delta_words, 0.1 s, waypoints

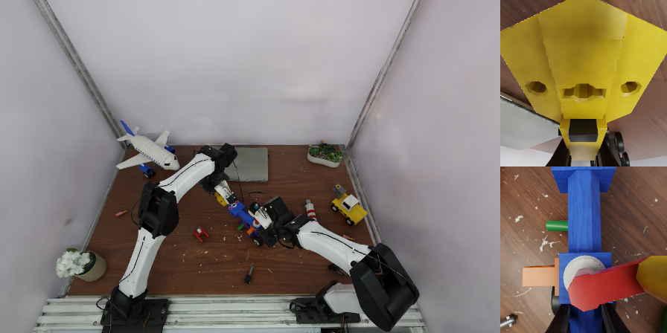R 55 827 366, -37 87 34, 67 0 74, 28. L -149 824 552, -19 96 19, -68 1 -74, 23. Camera 896, 0 78 63, 100 -1 0

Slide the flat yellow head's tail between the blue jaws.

R right 0 tipaway 0 close 13 L right 5 up 2 near 4 tipaway 0 close 13
